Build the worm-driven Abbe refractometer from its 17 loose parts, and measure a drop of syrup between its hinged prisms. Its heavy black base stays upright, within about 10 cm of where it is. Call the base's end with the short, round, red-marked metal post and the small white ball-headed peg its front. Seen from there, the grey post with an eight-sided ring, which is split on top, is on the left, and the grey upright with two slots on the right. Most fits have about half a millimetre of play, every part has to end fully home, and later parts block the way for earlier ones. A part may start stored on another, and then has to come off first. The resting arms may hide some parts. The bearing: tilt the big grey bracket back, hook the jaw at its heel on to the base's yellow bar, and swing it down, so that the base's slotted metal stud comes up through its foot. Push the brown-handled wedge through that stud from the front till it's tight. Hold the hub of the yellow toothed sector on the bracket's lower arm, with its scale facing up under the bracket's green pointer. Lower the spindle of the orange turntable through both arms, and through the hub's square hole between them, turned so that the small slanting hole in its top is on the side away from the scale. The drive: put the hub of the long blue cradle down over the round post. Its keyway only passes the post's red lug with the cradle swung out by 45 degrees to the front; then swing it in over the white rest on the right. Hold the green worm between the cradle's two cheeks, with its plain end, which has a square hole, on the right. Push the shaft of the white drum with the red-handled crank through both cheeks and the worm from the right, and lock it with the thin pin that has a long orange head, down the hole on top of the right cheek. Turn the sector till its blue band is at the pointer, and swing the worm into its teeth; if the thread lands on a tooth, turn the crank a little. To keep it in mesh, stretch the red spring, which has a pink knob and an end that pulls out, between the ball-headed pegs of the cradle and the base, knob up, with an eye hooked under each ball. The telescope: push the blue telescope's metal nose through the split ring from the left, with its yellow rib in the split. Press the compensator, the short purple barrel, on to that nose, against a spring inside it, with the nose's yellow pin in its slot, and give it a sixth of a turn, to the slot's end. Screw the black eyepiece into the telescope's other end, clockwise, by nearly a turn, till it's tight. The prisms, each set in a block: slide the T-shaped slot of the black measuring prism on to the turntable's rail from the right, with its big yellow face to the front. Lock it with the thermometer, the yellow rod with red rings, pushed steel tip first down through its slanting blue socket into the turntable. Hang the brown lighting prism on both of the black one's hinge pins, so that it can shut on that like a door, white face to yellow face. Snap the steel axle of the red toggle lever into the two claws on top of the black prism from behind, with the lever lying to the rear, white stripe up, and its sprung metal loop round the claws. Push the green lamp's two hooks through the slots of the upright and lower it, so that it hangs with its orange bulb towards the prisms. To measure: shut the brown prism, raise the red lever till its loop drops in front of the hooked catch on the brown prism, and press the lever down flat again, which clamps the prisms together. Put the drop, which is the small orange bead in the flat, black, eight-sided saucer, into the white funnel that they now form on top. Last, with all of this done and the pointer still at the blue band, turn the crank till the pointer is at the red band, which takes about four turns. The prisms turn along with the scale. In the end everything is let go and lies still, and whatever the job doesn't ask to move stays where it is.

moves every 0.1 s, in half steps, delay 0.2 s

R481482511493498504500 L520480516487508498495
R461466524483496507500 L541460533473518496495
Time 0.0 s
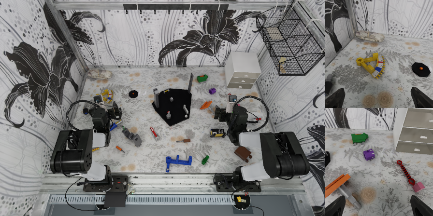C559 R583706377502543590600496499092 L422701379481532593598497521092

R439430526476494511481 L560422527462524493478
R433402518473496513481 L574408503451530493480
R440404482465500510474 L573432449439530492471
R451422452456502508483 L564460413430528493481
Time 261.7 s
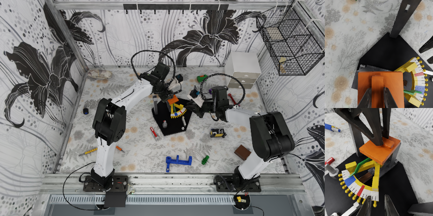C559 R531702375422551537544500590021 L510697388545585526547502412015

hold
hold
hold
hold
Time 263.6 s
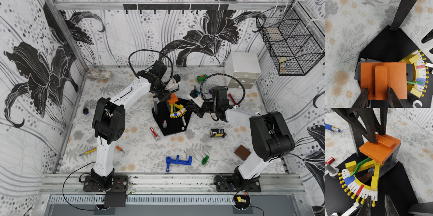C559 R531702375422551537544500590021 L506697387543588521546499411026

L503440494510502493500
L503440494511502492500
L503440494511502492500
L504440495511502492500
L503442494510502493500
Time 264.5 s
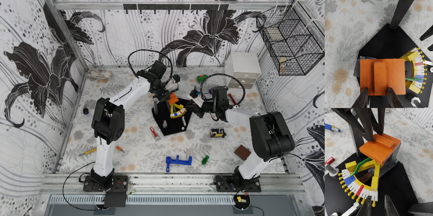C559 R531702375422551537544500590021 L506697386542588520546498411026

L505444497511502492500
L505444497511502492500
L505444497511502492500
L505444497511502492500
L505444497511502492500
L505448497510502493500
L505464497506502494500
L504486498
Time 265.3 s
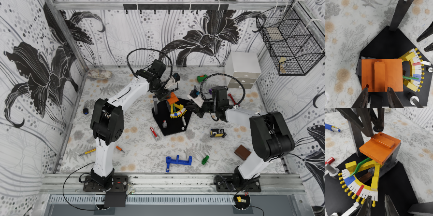C559 R531702375422551537544500590021 L506691386544587524546501411026

L504498498
L504500498
L504500498
L504500498
L504500498
L504500498
L504500498
L504500498
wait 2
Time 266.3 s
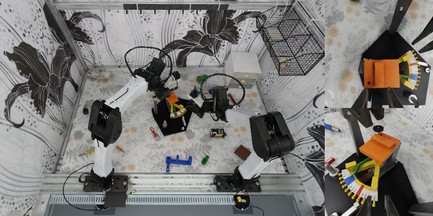C559 R531702375422551537544500590021 L506690386545586524546501411026

hold
hold
hold
hold
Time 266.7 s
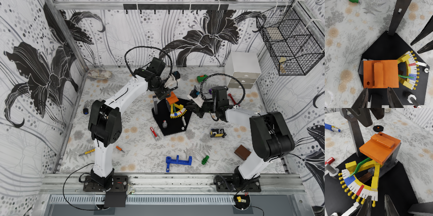C559 R531702375422551537544500590021 L506689386546586524545501411026

L489478497
L477454492
L481432460489490501500
L490422428479484503500
L513436390464472506500
L531462369456462508500
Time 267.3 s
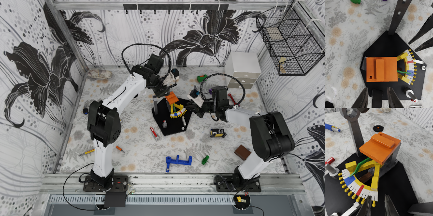C559 R531702375422551537544500590021 L504682384545586523548498412026

L538498356450454516500
L533520359448446521500
L521528370453440526500
L514526374459436529500
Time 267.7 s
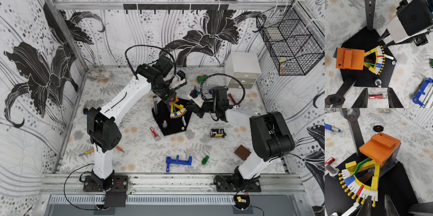C559 R531702375422551537544500590021 L513677363540591510559482421026

L507528375465434533500
L501534372469434535500
L491544375475432538500
L483550377479430541500
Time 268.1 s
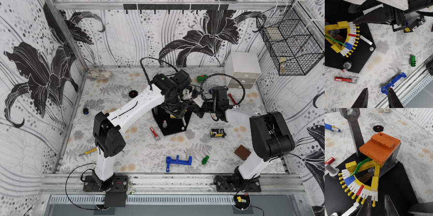C559 R531702375422551537544500590021 L520680342528596500578477442026

L477556387488432541500
L476560397494434540500
L474568419500442534500
L475572436505450529500
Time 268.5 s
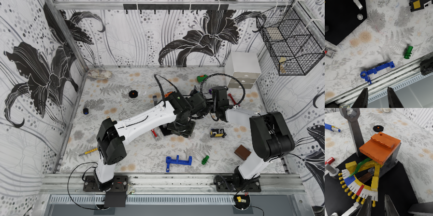C559 R531702375422551537544500590021 L521688321512599494593487466026

L477574462508460523500
L484572479510470515500
L487566493510478510500
L487564498511484508500
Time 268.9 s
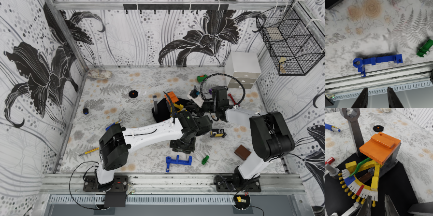C559 R531702375422551537544500590021 L519699311501600493598498483026

L489554501510490506500
L488550500508492507500
L488542502508494507500
L485540501508496507500
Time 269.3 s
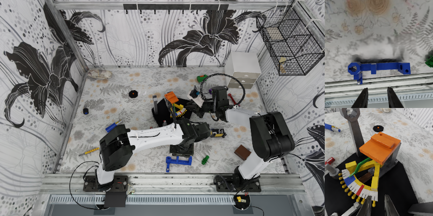C559 R531702375422551537544500590021 L519707310501600494599499488026

L482532501507496510500
L482524501506496511500
L480518502506498511500
L479518503506498511500
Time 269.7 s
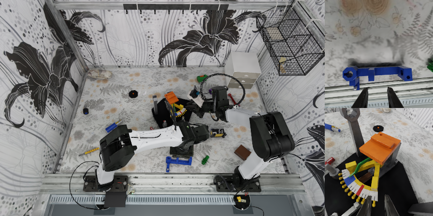C559 R531702375422551537544500590021 L519710310502600495599497489026

L478518501506498511500
L478518501507498512500
L475518500505498513500
L475516500505498513500
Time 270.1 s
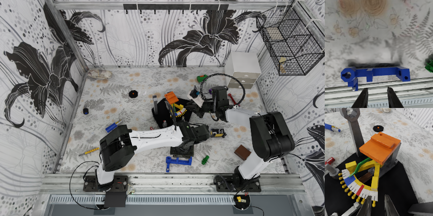C559 R531702375422551537544500590021 L520710310503600495599496489026

L475516500505498513500
L475518500505498513500
L475516500505498513500
L475516500505498513500
L475516500505498513500
L475518500505498513500
L475516500505498513500
L477516499504498511500
L478516498504498511500
L478516498504498511500
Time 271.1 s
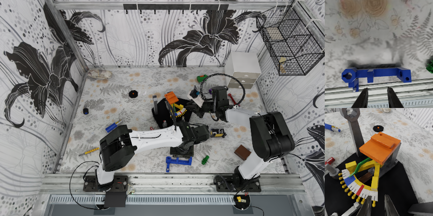C559 R531702375422551537544500590021 L520710310502600496599497489026

L480514497503498510500
L479514500503498510500
L479514500503498510500
L481512499503498510500
L481512499503498510500
L481512499503498510500
L481512499503498510500
L481512499503498510500
L483512498502498508500
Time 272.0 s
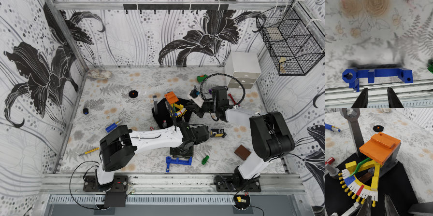C559 R531702375422551537544500590021 L519710310501600496599498489026

L486510499501498506500
L491506500
L496502500
L496502500
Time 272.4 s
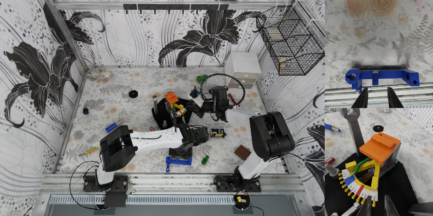C559 R531702375422551537544500590021 L517712310499600497599501490026

L496502500
L496502500
L496502500
L496502500
L496502500
hold
L496514497
L496526497
L499530498
L507528501
L513526502
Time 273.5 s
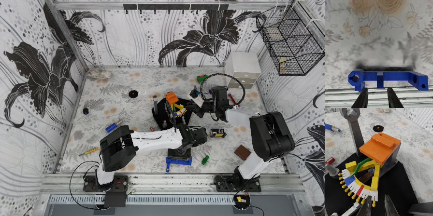C559 R531702375422551537544500590021 L515714309496600497599504490026

L513526502
L513522502
L513522502
L513522502
